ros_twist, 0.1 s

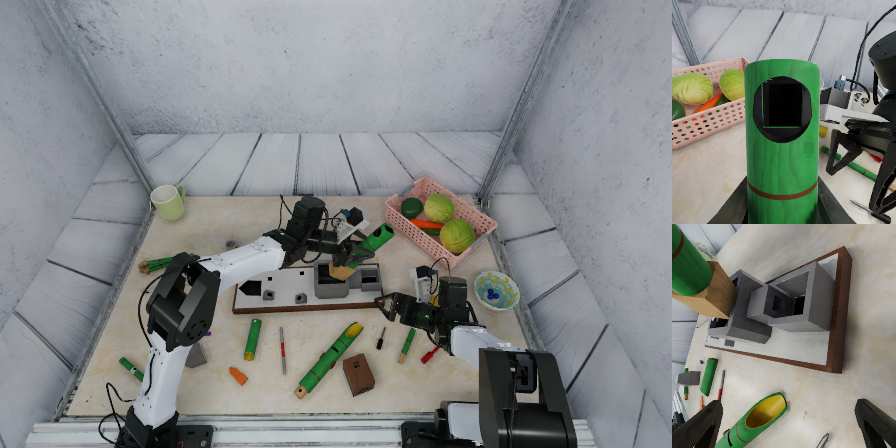R 290 -202 75, 54 67 -51, 18 -68 -71, 92. L 392 -149 179, 5 -95 -32, -99 -8 7, 39. Camera -127 -64 881, 65 0 -76, -1 -100 0

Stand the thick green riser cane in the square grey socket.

right_twist: {linear: {x: 0.000, y: 0.000, z: 0.000}, angular: {x: 0.00, y: 0.00, z: 0.00}}
right_gripper: {position: 0.092}
left_twist: {linear: {x: 0.005, y: 0.001, z: -0.001}, angular: {x: 0.03, y: -0.03, z: 0.00}}
left_gripper: {position: 0.000}
